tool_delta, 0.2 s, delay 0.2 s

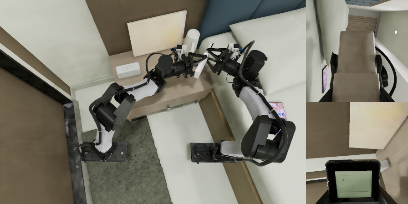R 246 631 438, -75 14 64, 11 99 -8, 55. L 218 631 402, 96 -8 26, -10 -99 7, 55. Camera 881, 0 95 33, 100 0 0

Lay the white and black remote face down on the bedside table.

R500500500500500500467 L500500500500500500459
